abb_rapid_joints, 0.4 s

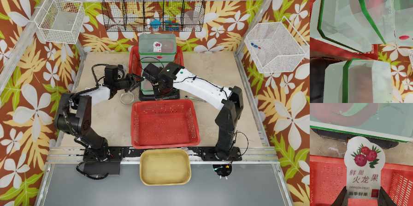R joints 55 107 104 -78 13 44, 252 -12 186, 27 0 -96, 17 -98 5, 38. L joints -11 90 46 10 43 -51, 373 116 146, 46 -78 -42, 0 -47 88, 47. Camera -185 27 887, 49 1 -87, 0 -100 -1
T_ROB_R: MoveAbsJ [55.0,107.1,104.5,-77.8,13.1,43.8], vmax, fine, tool0;
T_ROB_R: g_MoveTo 38.0;
T_ROB_L: MoveAbsJ [-10.9,90.2,46.0,10.2,42.9,-51.0], vmax, fine, tool0;
T_ROB_L: g_MoveTo 46.6;

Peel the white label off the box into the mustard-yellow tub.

T_ROB_R: MoveAbsJ [63.1,95.5,90.0,-72.7,10.5,37.3], vmax, fine, tool0;
T_ROB_R: g_MoveTo 33.2;
T_ROB_L: MoveAbsJ [-11.1,89.1,46.1,7.7,45.3,-49.6], vmax, fine, tool0;
T_ROB_L: g_MoveTo 45.1;
